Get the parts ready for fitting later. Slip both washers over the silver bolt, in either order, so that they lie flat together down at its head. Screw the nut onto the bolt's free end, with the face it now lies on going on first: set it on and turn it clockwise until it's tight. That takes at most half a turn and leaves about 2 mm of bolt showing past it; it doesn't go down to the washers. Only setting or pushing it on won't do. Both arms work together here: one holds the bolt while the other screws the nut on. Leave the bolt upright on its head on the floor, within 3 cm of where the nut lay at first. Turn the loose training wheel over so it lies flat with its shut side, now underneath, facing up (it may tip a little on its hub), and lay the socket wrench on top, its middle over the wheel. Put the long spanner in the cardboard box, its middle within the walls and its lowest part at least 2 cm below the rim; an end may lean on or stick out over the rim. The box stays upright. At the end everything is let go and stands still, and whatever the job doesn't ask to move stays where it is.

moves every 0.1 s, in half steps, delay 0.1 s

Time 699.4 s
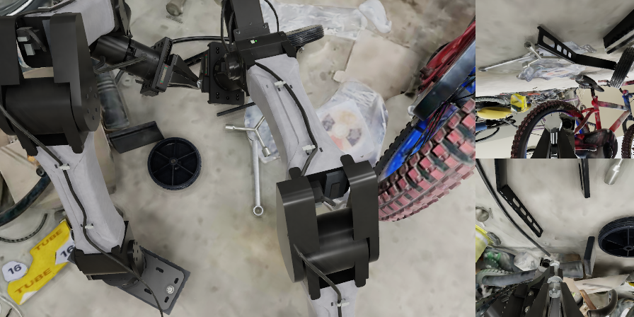C575 R483675333451584523500526404012 L481679334582555487524487596010

R495498504 L501502502500500500519
R497508493498494501490 L499506507
R497508493498494501490 L497508508
R497508493 L496508506
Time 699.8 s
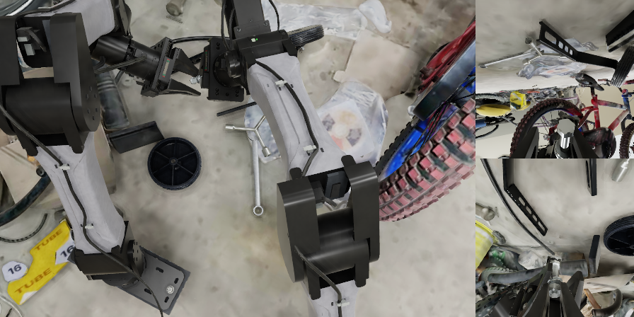C575 R482674335450583525498528404012 L482678333583554486524489596033

R497508493 L496508506
R497508493 L496508506
R497508493 L486500508
R497506493 L474492511
R498506495 L456476513
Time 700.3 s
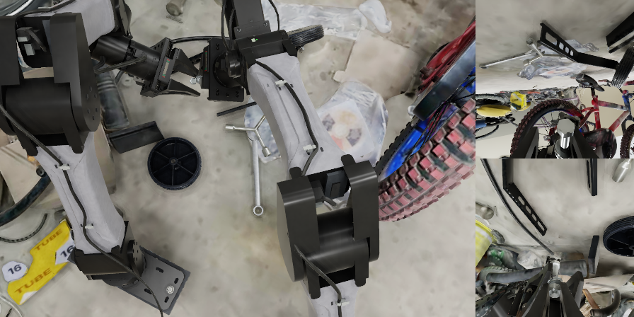C575 R482674335450583525500529404012 L481678333582555486524489596033

R501506493 L443464514
R516514477493498490490 L453476497508512508512
R530514463490494483490 L469498479514524516512
R550514441487488471490 L486516463518532525507
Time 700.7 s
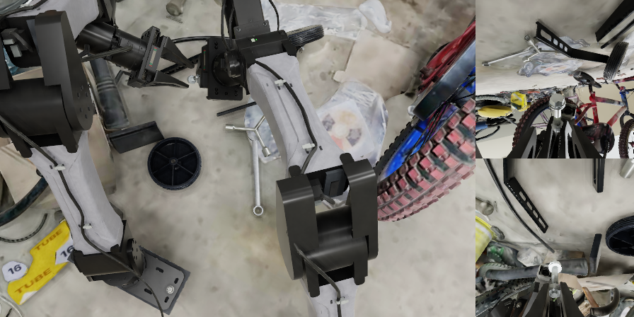C575 R481674336448581525502530405012 L476673335582556486525486596041

R569518419483486462490 L489518461524536529500
R567514424484490463490 L489514470521530523500
R575506417484488463490 L486516478524528524500
R579490417489486461490 L483522481525528526500
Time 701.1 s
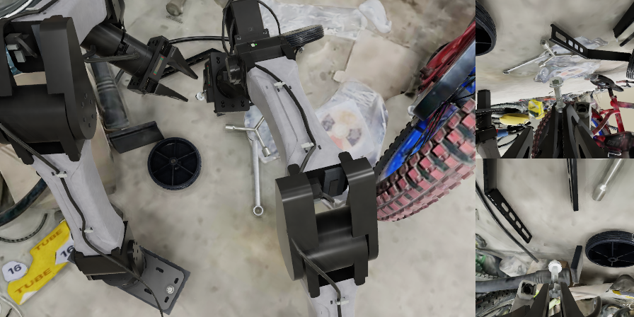C575 R484680330454587518511526404012 L477674329575563479539484591044

R578482420490488463490 L483522481524526524500
R586488418490490463490 L484522489528528525500
R592496416490490463490 L482522495531528526500
R595504412489490461490 L481524496531528526500
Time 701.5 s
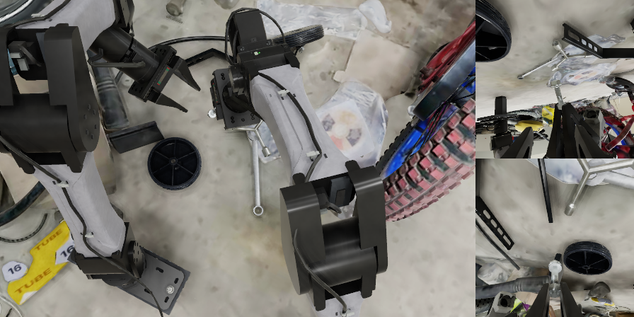C575 R491682321464592511523521405012 L478674323566570474552483584044

R596506411489490461490 L482524495531528526500
R595506414490490463490 L481526497533528525500
R593504417491490465490 L480526500533528525500
R594504421493490464490 L482528504533528525500
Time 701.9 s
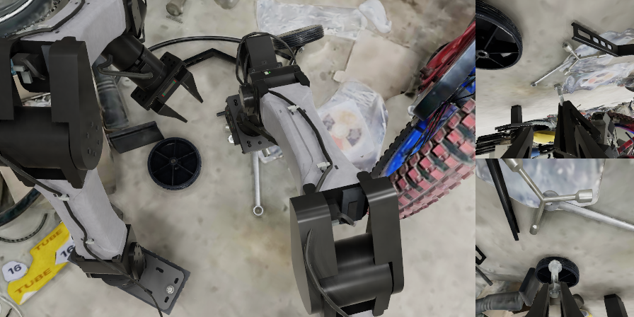C575 R500687310475597504532513406012 L479676318556578471564482575044

R595504423495490463490 L483532505534528527500
R590504427497490464490 L483532505533528525500
R585516436498490466490 L483538505535528526500
R580528443499490468490 L482544508538530527500
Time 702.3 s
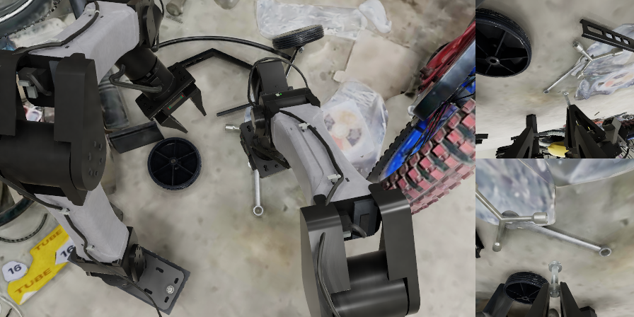C575 R509692299486599499539504408012 L479678314545584471575482564044

R571526453500492471490 L482542513535528524500
R557526466503496477490 L482552514537530525500
R545522482504498481490 L483560516541532528500
R537520490504502485490 L484570509542536532500
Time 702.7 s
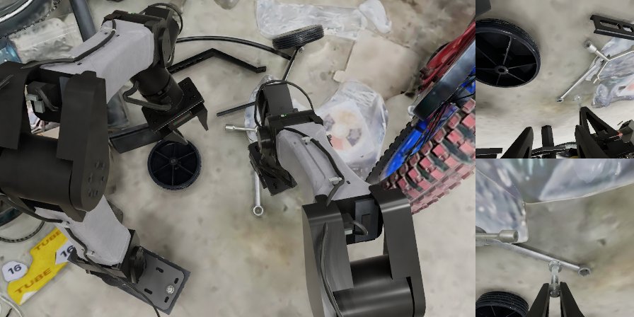C575 R515699293493600497544501410012 L479683308533590472584485552044

R535524489502502484490 L487570515547538532500
R536520482497504484490 L486566524548536529500
R536516473493504484490 L488558532546532525500
R536510469491504484490 L487546541545526522500
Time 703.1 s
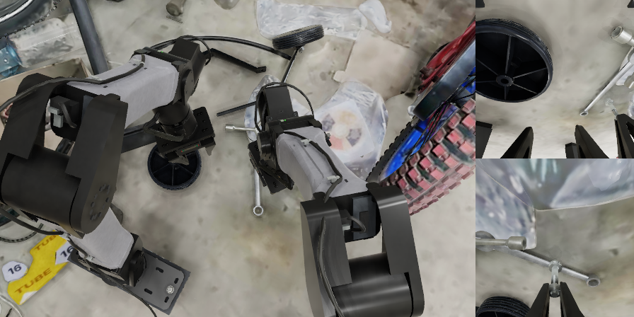C575 R515702296492600502544506410012 L480693300517596476594492533044

R536506469491504484490 L490532551538518516500
R537506466491504484490 L491526548536514512500
R537506466491504484490 L492522547533514511500
R533504470492504486490 L490524537530514513500
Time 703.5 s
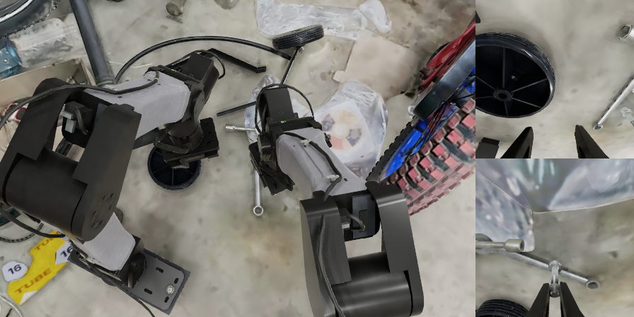C575 R516703295494600502544504410012 L479698300509598483597495524044

R523496483495502489490 L493522538529514511500
R512492488495500493490 L493520538529512511500
R506492489 L492522536529512511500
R502492490 L492520536528512509500
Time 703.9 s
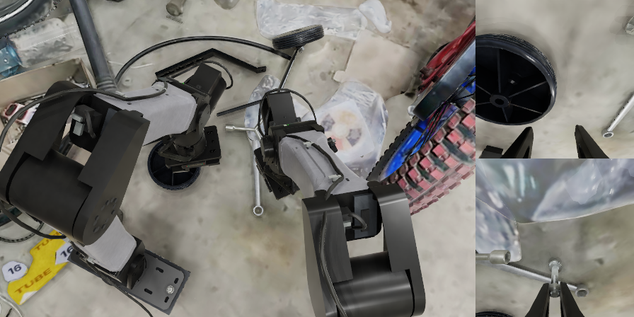C575 R519704293499600500543500410012 L479701298504599487598498518044

R500492496 L494514540526508508500
R498492501 L493508544524506505500
R497492503 L494506546522504506500
R496492506 L493506544521502504500
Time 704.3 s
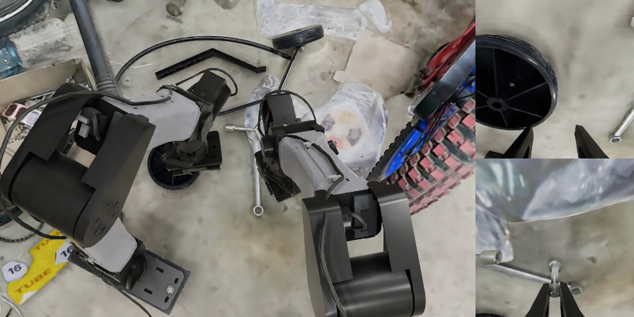C575 R519704291500600497543497410012 L479702298502599489599500514044

R497492508 L494506542519502504500
R497494508 L494504542519502504500
R497494508 L495504537517502503500
R497496508 L497504528513502501500
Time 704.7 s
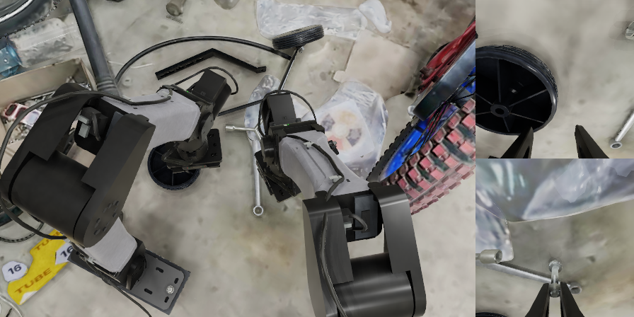C575 R519703291500600497543497410012 L479702300500600494599501514044

R498498505 L499504518509502500500
R498498505 L500502509
R498498505
R498498505
